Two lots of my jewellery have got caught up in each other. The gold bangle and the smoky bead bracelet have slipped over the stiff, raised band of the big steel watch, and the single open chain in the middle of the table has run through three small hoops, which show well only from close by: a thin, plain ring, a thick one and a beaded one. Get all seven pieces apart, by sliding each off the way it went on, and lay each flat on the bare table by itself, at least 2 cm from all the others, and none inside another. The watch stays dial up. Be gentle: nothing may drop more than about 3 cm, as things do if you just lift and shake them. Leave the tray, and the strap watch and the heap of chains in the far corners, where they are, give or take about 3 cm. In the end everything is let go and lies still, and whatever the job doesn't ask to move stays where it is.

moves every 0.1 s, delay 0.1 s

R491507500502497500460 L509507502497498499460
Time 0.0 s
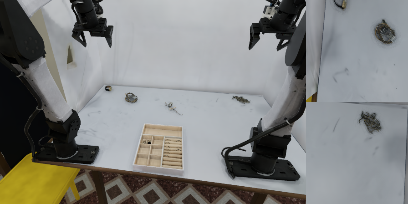C529 R600538419505586551600499493092 L451537433503588548600499495092

R482515501503495501460 L519514505495495499460
R465526500506490502469 L536526509490491498464
R453532499509488503487 L546533512488486497481
R447537497510486504494 L551536514487482496492
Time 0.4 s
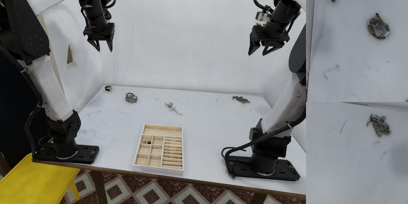C529 R591546420499582557600499503041 L462547435502593537600498498035

R446539497509487504500 L552532516488479495500
R447541497508487504500 L553528516490478494500
R448542497507488504500 L555527516490478493500
R451541497507489503500 L558529514488479493500
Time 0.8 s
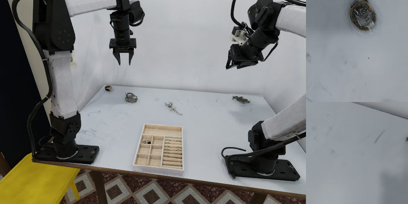C529 R572560420484574565597501523041 L479561441498598521599498515035

R452541498508489503500 L560529515488480493500
R453542498508489502500 L561531514488480492500
R454543497507489502500 L561532513488480492500
R456543497507490502500 L561532512489481490500
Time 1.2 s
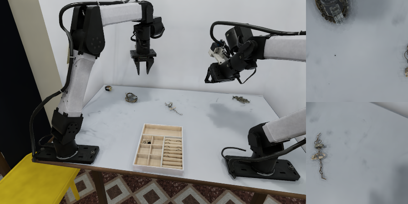C529 R554574420469565569591501541041 L497574446499600506595499533035

R457544498506490501500 L562533513490481487500
R463549500504492500500 L557535510491483488500
R468551502503493499500 L552538508491485489500
R480549504501497498500 L536538503492489494500
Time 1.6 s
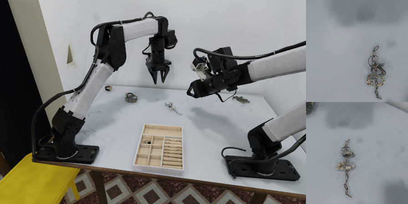C529 R538587422457556571585500552041 L514587452509600497588494548035

R489545505 L522537500493493498500
R496533505 L513527500495495499500
R498525503 L511519502498497499500
R499514501 L510509502
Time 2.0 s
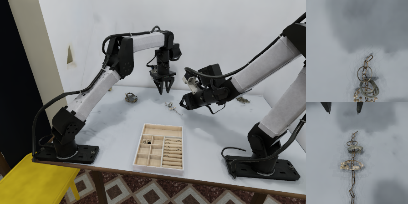C529 R535599424457557570585499553041 L517599451508599488585500553035

R500508499 L509504502
R500503499 L509500503501499498500
R500502499 L508499502501499498500
R500502499 L508500502
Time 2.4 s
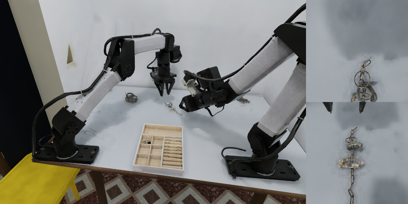C529 R535601424457558569585499553041 L518600452509599489585499553035

R500502499 L506501500
R500502499 L505501500
L503500500
hold
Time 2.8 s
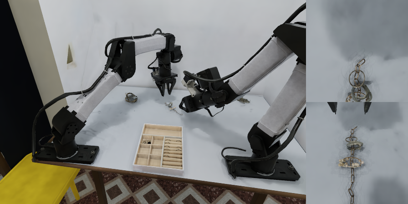C529 R535601424458558570585498553041 L519600452510599489584498554035

hold
hold
hold
R495508505500500500490 L500509498
R491515510500499500490 L501516496499500501500
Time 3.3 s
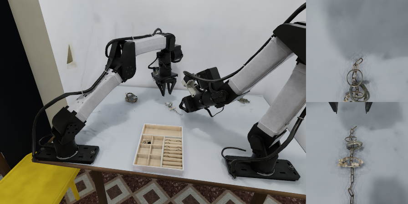C529 R534601425457557571585498553036 L520601452510599489584498554035

R494516508499499499495 L499514494
R494513508 L500508495
R492508510 L501508496500500500500
R493509509 L499505495
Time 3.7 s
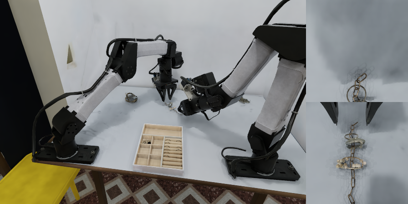C529 R533608426458558570585498553031 L519609450507599486584502554035

R495507507 L501500497
R495503507 L501501498
R495503506 L500499498
R496502504 L501494499
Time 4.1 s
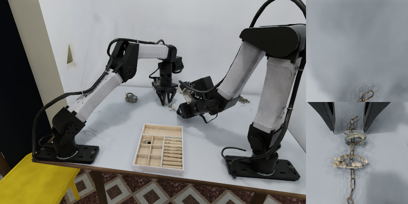C529 R532612427458558570585498553031 L520613450506599485584503554035

R497502503 L500493499
R497503503 L500494499
R498506502 L500497498
R499507501 L500498498
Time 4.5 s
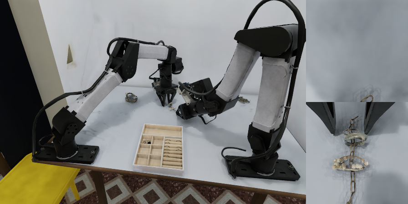C529 R532613428458557570585498553031 L520613450507599486584502554035

R499505500 L500498498
R500502500 L499498498
L499498498
L499498498
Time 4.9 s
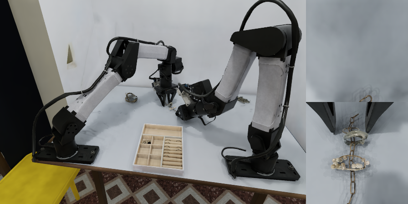C529 R531614428458557570585498553031 L520613450507599486584501554035

L499497498
L499498498
L499498498
L499498498
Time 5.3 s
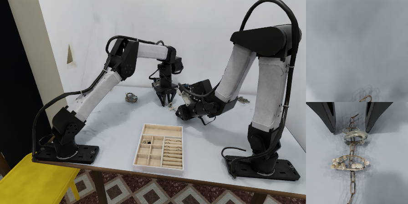C529 R531614428458557570585498553031 L520613450508599487584500554035

L500498499
L500498500
L500498500
L501498500
L500498500
L500498500
L500498500
L500498500
L500498501
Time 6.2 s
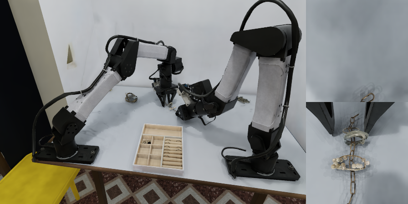C529 R531614428458557570585498553031 L520613449508599487584501554035

L500498501
R499501500499500500495 L501498501500500500495
R499501500499500500495 L501498501500500500495
R500501500500501500490 L501498502500500500490
R501500501500501500490 L501498502500500500490
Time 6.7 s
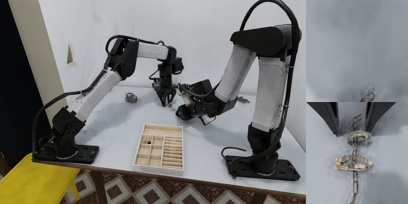C529 R531614428456557569584499554023 L520613449507599486584501554026

R502501501500501500490 L502498503501500499490
R502501501500501500491 L501501502500500500493
R501501500500501500493 L500502501500500500495
R501501500500501500495 L500502501
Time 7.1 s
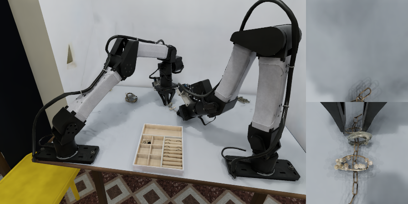C529 R531614428456557569584499554008 L521612450508599487584500554018

R501501500500501500495 L499504500
R502501501500501500495 L499504500499500501506
L499504500
L500504501
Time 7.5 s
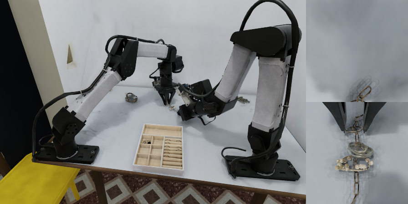C529 R531614428456557569584499554003 L521611450509599488584499554018

L499506499
R500501499499501500505 L498506499
L498504499
L499502500
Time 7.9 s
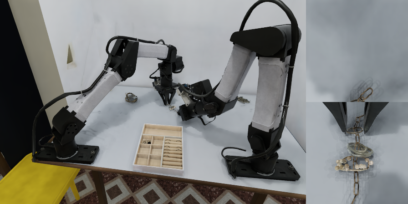C529 R531614428457557570584498554003 L521612450508599487584500554018

hold
hold
hold
hold
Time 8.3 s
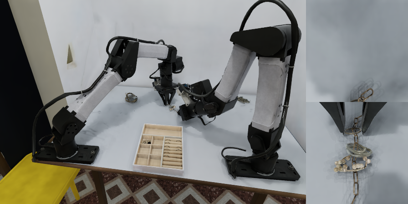C529 R531614428457557570585499553003 L521612450508599487584501554018

hold
hold
L500497499495500497500
L501493498490500493500
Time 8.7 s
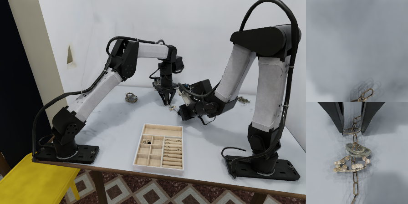C529 R531614428457557570585499553003 L521612449507599486584501554018

L503491498486501488500
L504488501484501483500
L504487503484501479500
L505486503485502476500
